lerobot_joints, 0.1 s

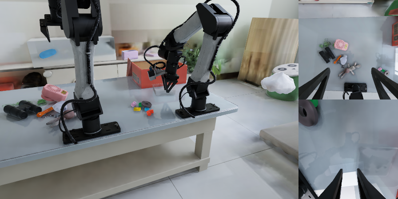R joints 8 74 41 -53 -8 -69, 198 -176 48, 5 16 -99, 98 -21 2, 33. L joints 13 77 99 -84 5 11, 274 281 310, 49 2 -87, 2 -100 -2, 94. Camera -644 272 396, 85 -35 -39, -38 -92 0
{"right_j1.pos": 8.3, "right_j2.pos": 74.1, "right_j3.pos": 41.4, "right_j4.pos": -53.0, "right_j5.pos": -8.4, "right_j6.pos": -69.0, "right_grip.pos": 35, "left_j1.pos": 13.3, "left_j2.pos": 76.7, "left_j3.pos": 99.2, "left_j4.pos": -83.7, "left_j5.pos": 5.3, "left_j6.pos": 11.4, "left_grip.pos": 100}

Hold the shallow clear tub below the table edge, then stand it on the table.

{"right_j1.pos": 10.0, "right_j2.pos": 75.4, "right_j3.pos": 44.0, "right_j4.pos": -50.3, "right_j5.pos": -6.7, "right_j6.pos": -65.5, "right_grip.pos": 34, "left_j1.pos": 13.3, "left_j2.pos": 76.7, "left_j3.pos": 99.2, "left_j4.pos": -83.7, "left_j5.pos": 5.3, "left_j6.pos": 11.4, "left_grip.pos": 100}
